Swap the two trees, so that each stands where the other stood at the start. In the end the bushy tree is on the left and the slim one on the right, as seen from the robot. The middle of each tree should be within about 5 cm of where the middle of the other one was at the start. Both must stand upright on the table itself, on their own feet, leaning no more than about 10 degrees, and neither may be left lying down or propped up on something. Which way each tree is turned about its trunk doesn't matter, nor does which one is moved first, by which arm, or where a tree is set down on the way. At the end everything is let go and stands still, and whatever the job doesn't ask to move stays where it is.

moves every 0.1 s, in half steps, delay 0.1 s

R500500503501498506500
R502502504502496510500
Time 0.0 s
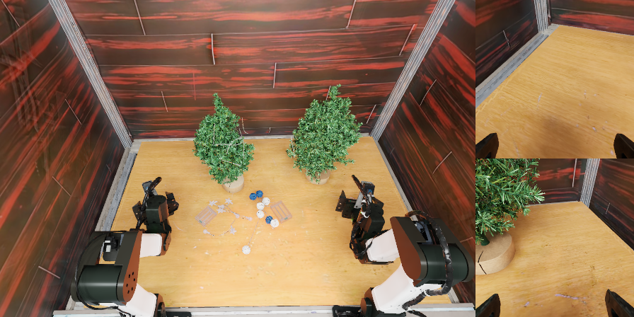C549 R602698377523525594597497477091 L418698377458537583590505543091

R504504511505492522492
R504504517507490532492
R502502523509486542490
R496494530513482547494
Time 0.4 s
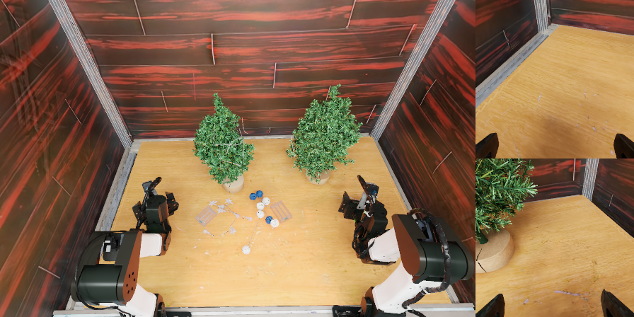C549 R604701378518529594597508478080 L418698377458537583590505543091

R493488533514482548491
R490488534513480550494
R490488531512480551491
R493488530509480552494
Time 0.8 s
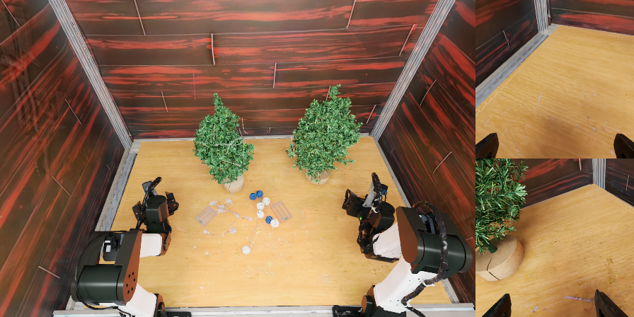C549 R605702381506528596594532485069 L418698377458537583590505543091

R491490529507478550491
R491492529506478552494
R489498525502478551491
R491500524499478551494
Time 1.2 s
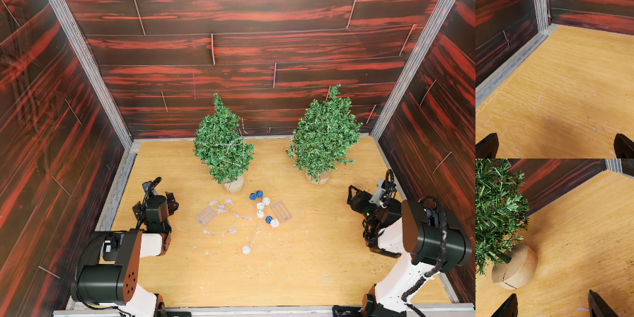C549 R606702385493526596584554492058 L418698377458537583590505543091

R489500525496478551491
R491504524493478552494
R488510524490480552491
R485514524488480552494
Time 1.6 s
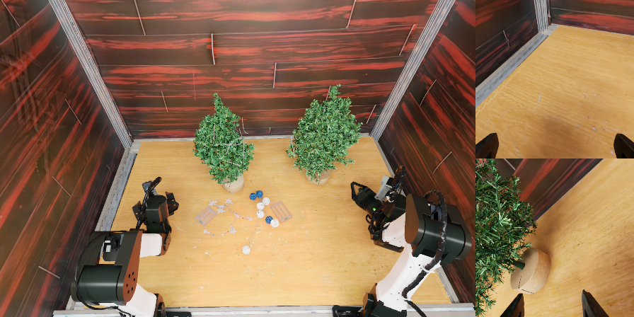C549 R606702390478524595567574497045 L418698377458537583590505543091

R484516526485480552490
R485516524483482551493
R486516523483482551490
R486518523480482551493
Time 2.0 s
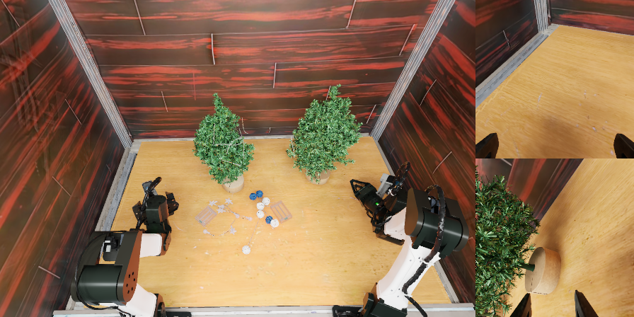C549 R605703394467523591550587496034 L418698377458537583590505543091

R486518523479482550490
R486518523476482550494
R485518524476482548491
R485522527473480548494
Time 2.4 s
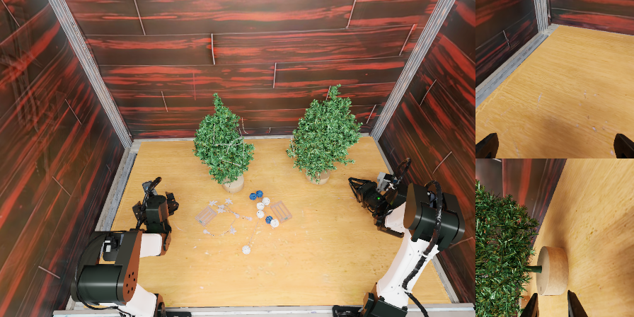C549 R604706399454522586527596490021 L418698377458537583590505543091

R478524536476474538495
R474524541481470529500
R471522538485470521500
R473518519487476515500
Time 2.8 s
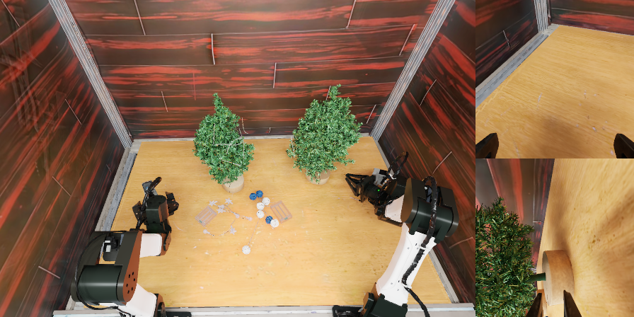C549 R604708406444521580517598486018 L418698377458537583590505543091

R470518511488478511500
R470516511491480508500
R475516518493480505500
R476516516497482503500
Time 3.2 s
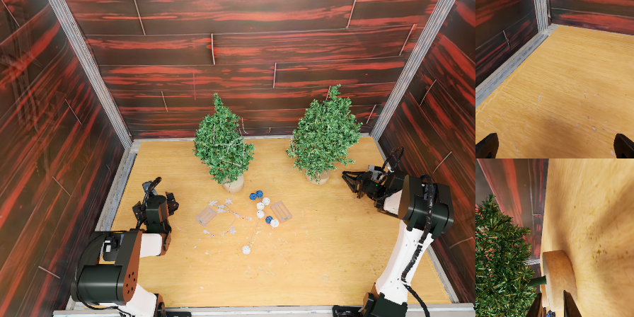C549 R601709409437522574514598483018 L418698377458537583590505543091

R481514507497486503500
R481514505497486503500
R481514507499486502500
R480512515500484500500
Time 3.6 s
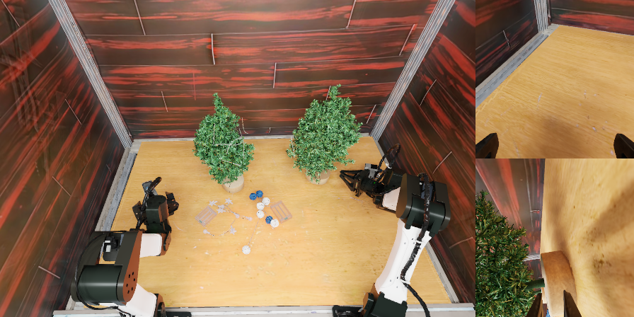C549 R600710410433522571513598483018 L418698377458537583590505543091

R480510515500484500500
R482510509499486502500
R484510500499490502500
R487512497499492502500
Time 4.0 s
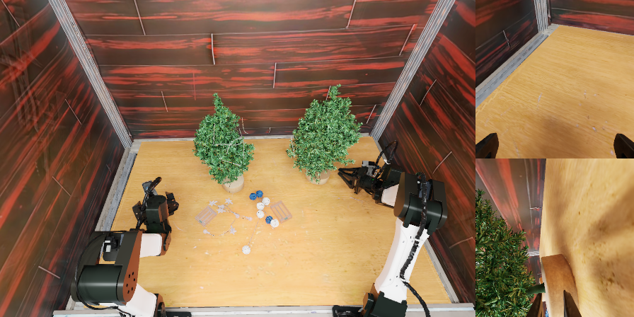C549 R599710412431522569514598483018 L418698377458537583590505543091

R487510497499492502500
R487510497500492500500
R488510498500494500500
R489508501502494501500
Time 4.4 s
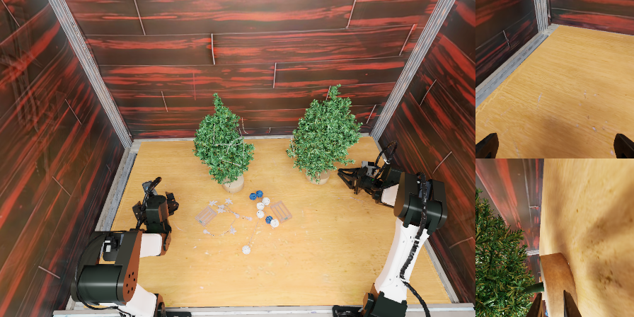C549 R599710412430522568514597483018 L418698377458537583590505543091

R489508501502494501500
R489508501502494501500
R489506501502494501500
R489506501502494501500
R489506501502494501500
R489506501502494501500
R489506501502494501500
R490506499
R493506499
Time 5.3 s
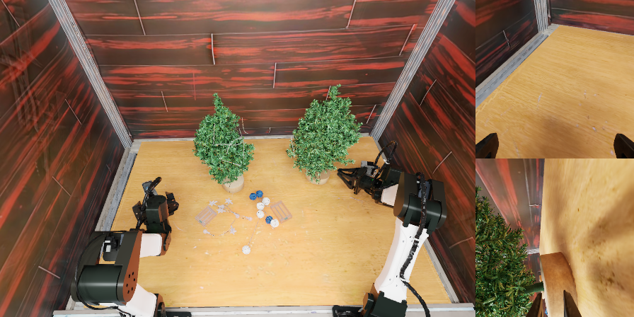C549 R598710412429521567514598484018 L418698377458537583590505543091

R496508499
R496508499
R497508497
R498508499
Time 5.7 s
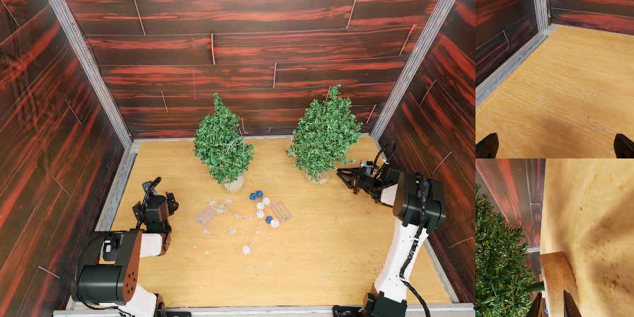C549 R598710412428521567514598485018 L418698377458537583590505543091

R498508499
R497508497
R498508499
R498508499
R498508499
R493506505498498499500
R489504509498496499500
R484504516497494500500
R485502518497492500500
R486500517497492500500
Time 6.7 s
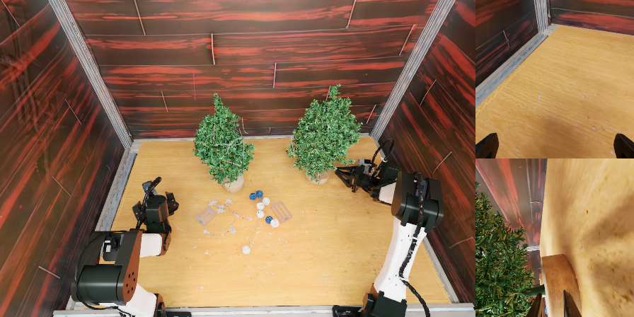C549 R596710415427521565515598486018 L418698377458537583590505543091

R487500515496492499500
R491500508497494500500
R491498505497494500500
R489500504
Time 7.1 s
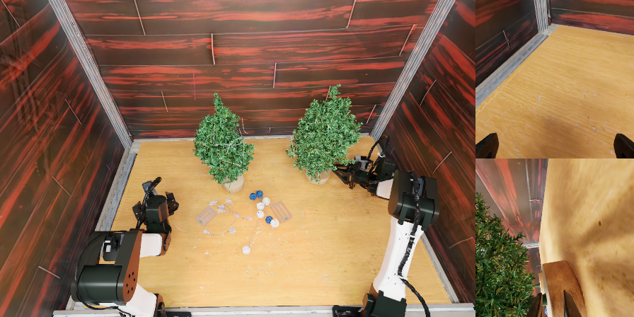C549 R594710417425521562515598485018 L418698377458537583590505543091

R488498505497494500500
R485496506500494500500
R485496506500494500500
R487498503
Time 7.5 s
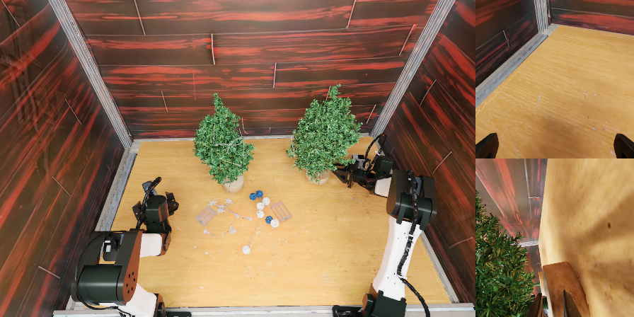C549 R591710418423522560516598485018 L418698377458537583590505543091

R493498502
R499496502
R500496500
R500496500
hold
R500496500
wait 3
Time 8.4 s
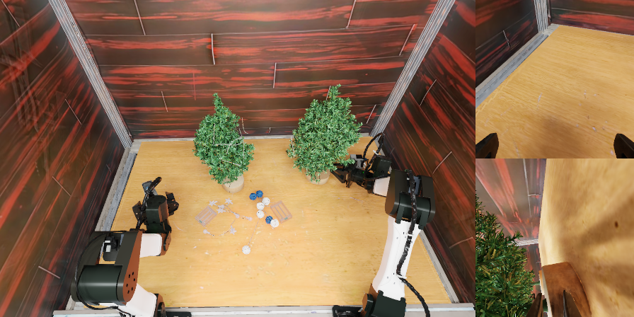C549 R591710419422522559516598485018 L418698377458537583590505543091

hold
R500496500
hold
hold
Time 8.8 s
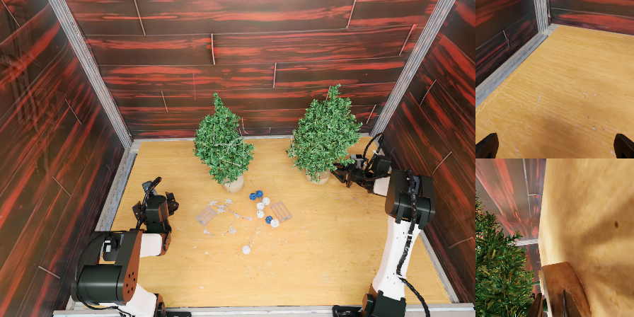C549 R591710418422522559516598485018 L418698377458537583590505543091

R498494499
R497492497
R495492493
R495490491500504500500
R493492486500506500500
R490490484500508500500
R489492483497512500500
R489492483497516500500
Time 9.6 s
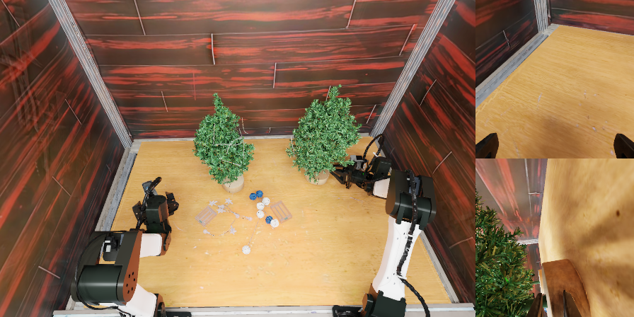C549 R590710416423521561516598486018 L418698377458537583590505543091

R487492484497518500500
R489492485497518500500
R489490488497518500500
R491490489497520500500
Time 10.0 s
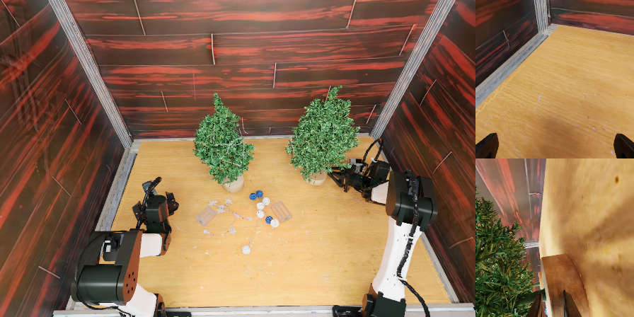C549 R588710413427521564515598485018 L418698377458537583590505543091

R492490494497516500500
R492490494499516502500
R492490494499516502500
R494490492499516502500
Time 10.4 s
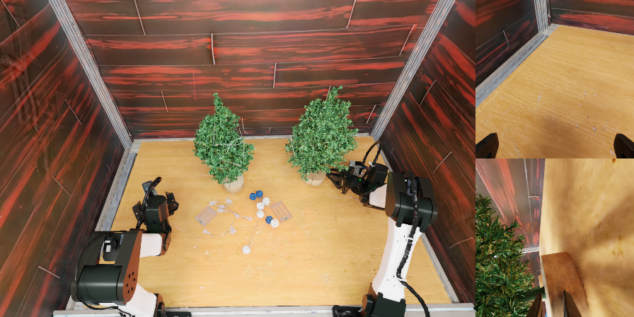C549 R586710412430521569514598484018 L418698377458537583590505543091

R491490492497516500500
R491490492497516500500
R494490492497514500500
R498490496499510502500
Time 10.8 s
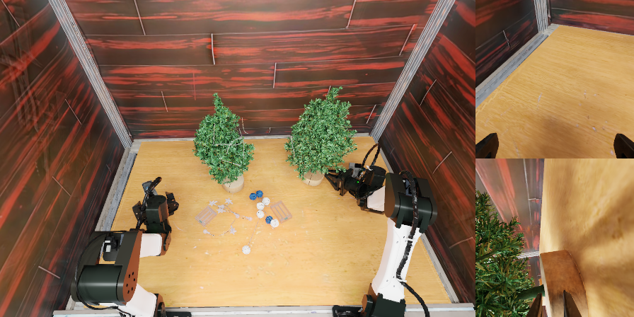C549 R585711411433522571514598483018 L418698377458537583590505543091

R501490498499508502500
R503488500499508502500
R503488500500508500500
R503488500500508500500
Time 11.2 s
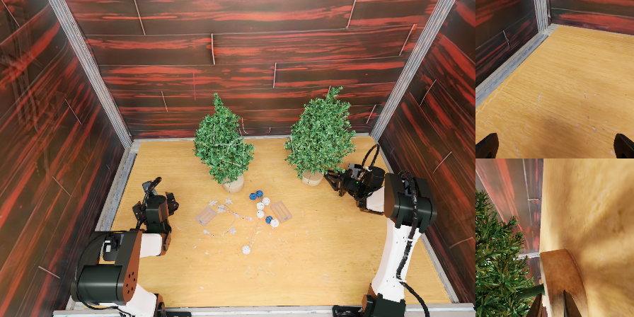C549 R584711411433522571513598482018 L418698377458537583590505543091

R501490498500508500500
R501490498500508500500
R503490497500508500500
R503490497500506500500
R503488497500506500500
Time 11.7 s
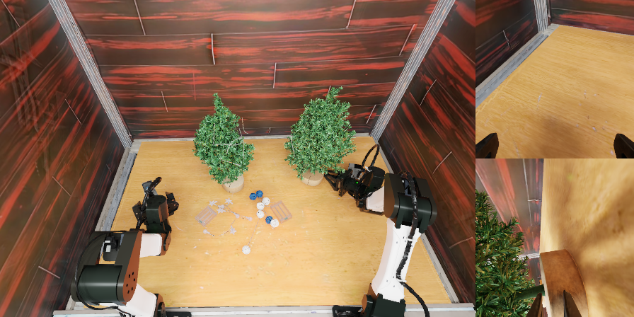C549 R584711411434522572513598483018 L418698377458537583590505543091

R501488498500506500500
R501490498500506500500
R498488496500510500500
R492488494500512500500
R485488493499516502500
R482486493499518502500
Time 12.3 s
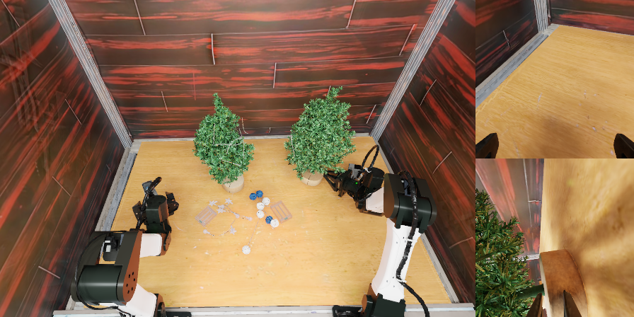C549 R583711410436522573514597482018 L418698377458537583590505543091

R481486495499520502500
R483486496499522502500
R485486496502524501500
R487486497502524501500
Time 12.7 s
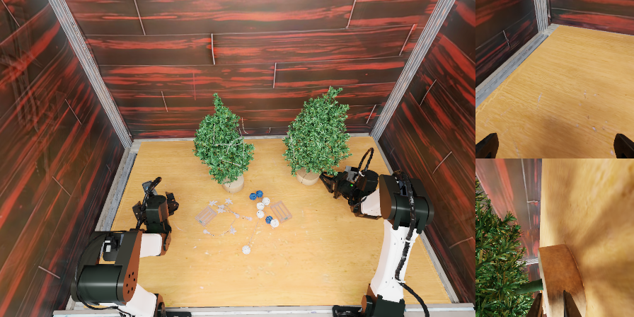C549 R579711409441523577513597481018 L418698377458537583590505543091

R488486498502524501500
R487486500500524503500
R487486500502524501500
R488486498502524501500
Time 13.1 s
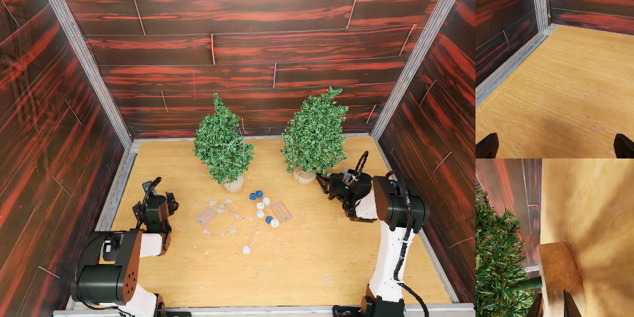C549 R575711409446523581512597480018 L418698377458537583590505543091

R490486499502524501500
R491486498500524503500
R492484501500524503500
R490484499502524501500
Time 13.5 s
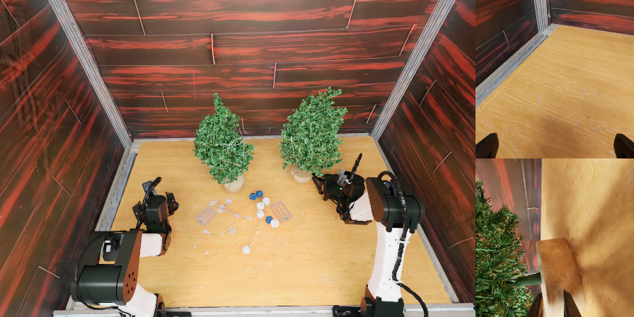C549 R571711409452524584511597479018 L418698377458537583590505543091

R492484501502524501500
R493484499503524503500
R502484501503522503500
R504484501503522503500
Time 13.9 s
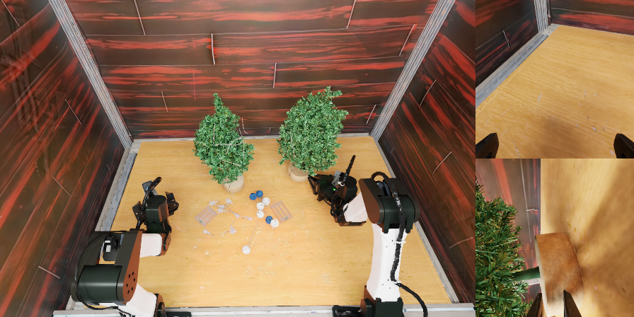C549 R568711409457524587510597478018 L418698377458537583590505543091

R504484501503522503500
R503484500503520503500
R500484500503520503500
R500484500503520503500
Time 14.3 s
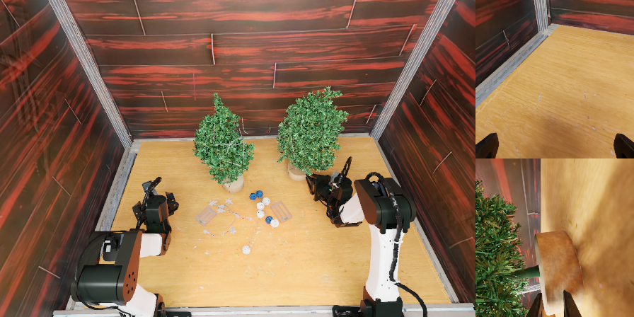C549 R566711409461524589509597478018 L418698377458537583590505543091

R506484499503518503500
R511484499503516503500
R517484498503514503500
R517484498503512503500
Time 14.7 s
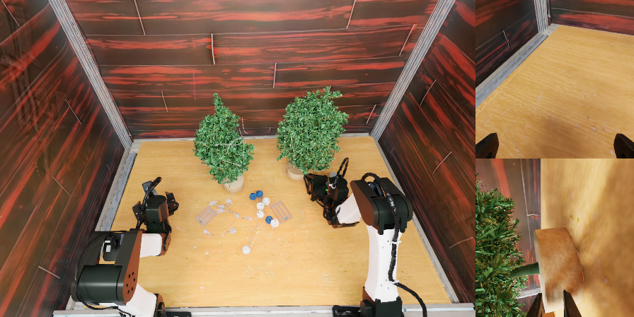C549 R564711409463525590509597477018 L418698377458537583590505543091

R517484498503512503500
R517484498503512503500
R517484498503512503500
R515484497503510503500
R515484497503510503500
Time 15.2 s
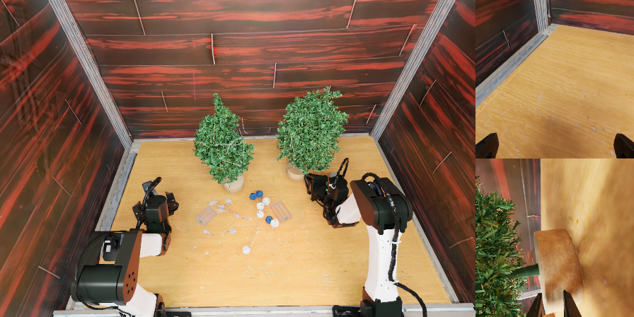C549 R565711409464525590509597477018 L418698377458537583590505543091

R515484497503510503500
R515484497503510503500
R515484497503510503500
R515484497503510503500
R513484497504510501500
R510484501504506501500
R505484504504504501500
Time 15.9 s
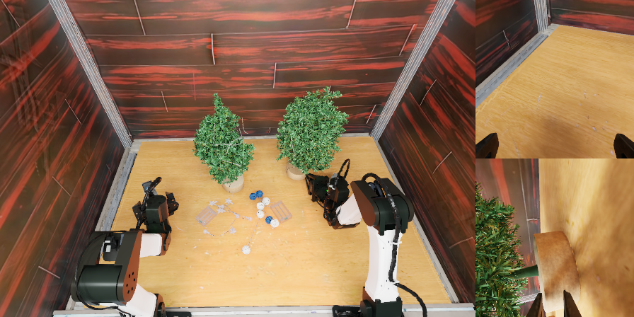C549 R566711409467525591507597476018 L418698377458537583590505543091

R502482504
R502482504
R502484504
R500486503
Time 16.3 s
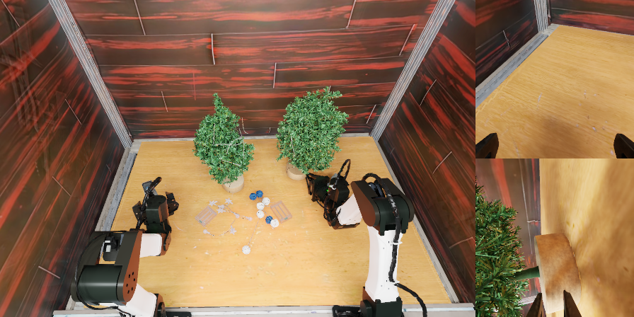C549 R566711409467525591507597476018 L418698377458537583590505543091

R500486503
R500486503
R500486503
R500486503
R500486503
R500488503
R500492503
R499496502
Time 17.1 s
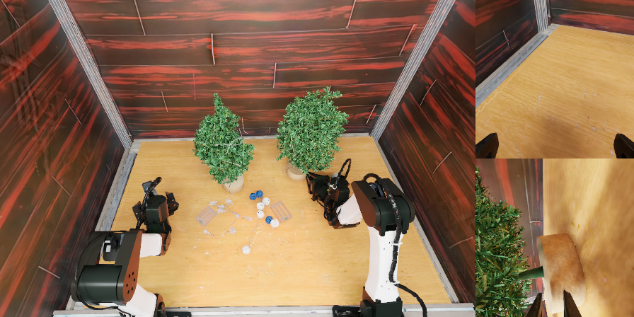C549 R567710409468524592507597477018 L418698377458537583590505543091

R500496500
R500496500
R499496502
R499496502
R500496500
hold
R499496502
R500496500
R499496502
R495496503503504500500
R488496505503506500500
R481496507503510500500
R478496510503514500500
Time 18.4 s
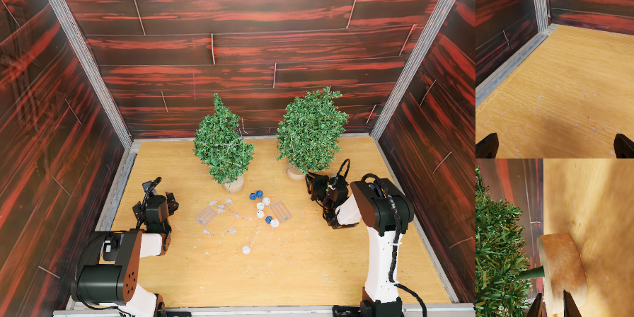C549 R565710409469524592507597477018 L418698377458537583590505543091

R482496516503518500500
R485496518503520500500
R486496523503520500500
R488500524502520501500
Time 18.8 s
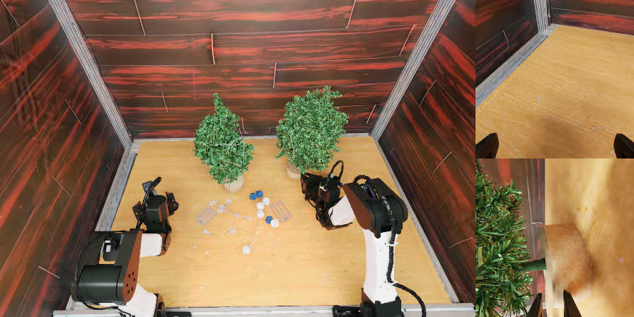C549 R560708410476523594506597478018 L418698377458537583590505543091

R489508525500520500500
R489516525497520500500
R491526524493520499500
R492536522491522498500
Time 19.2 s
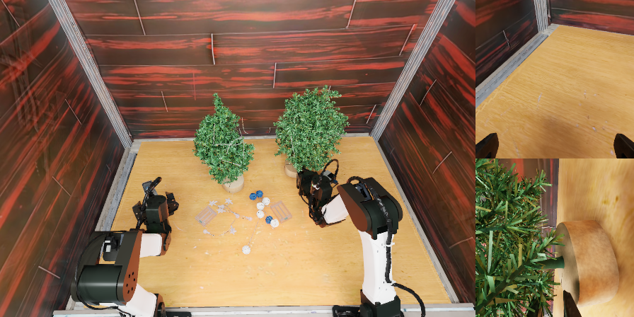C549 R557704414485519597503598481018 L418698377458537583590505543091

R492538522491522498500
R492538522491520498500
R494536523491520498500
R495536525491520498500
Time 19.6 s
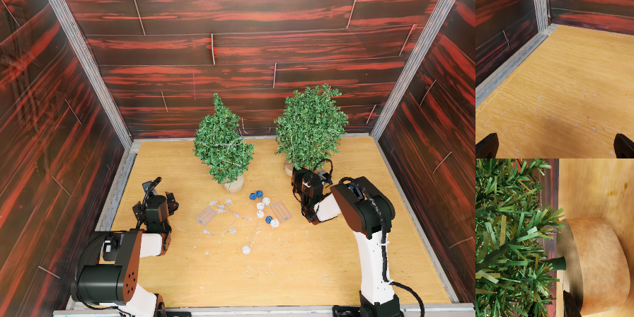C549 R554705416492519598501598481018 L418698377458537583590505543091

R495536525491520498500
R494538523490520497500
R494542523490520497500
R494546523488520495500
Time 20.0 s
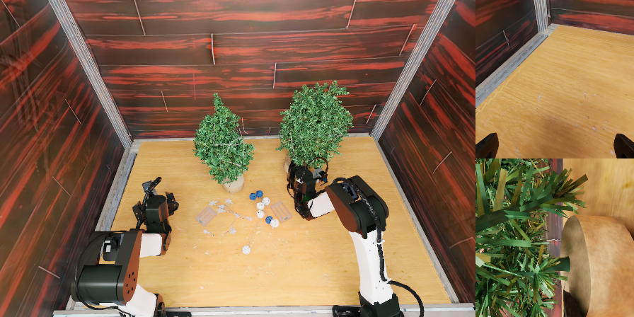C549 R552702421501517599498598483018 L418698377458537583590505543091

R495554522487518494500
R497560519485518493500
R501564511482514493500
R501568508481512492500
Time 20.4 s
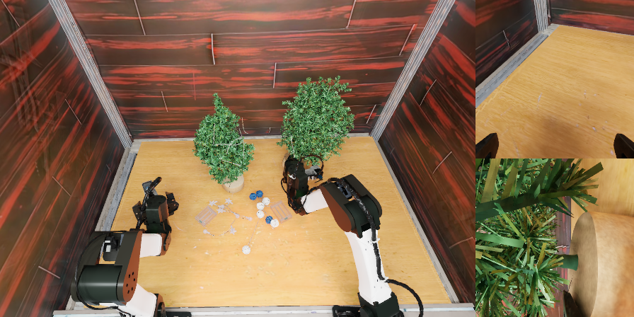C549 R550700425509514599495599486018 L418698377458537583590505543091

R501572508481510492500
R498572512481512492500
R498574512479510490500
R498576512479510490500
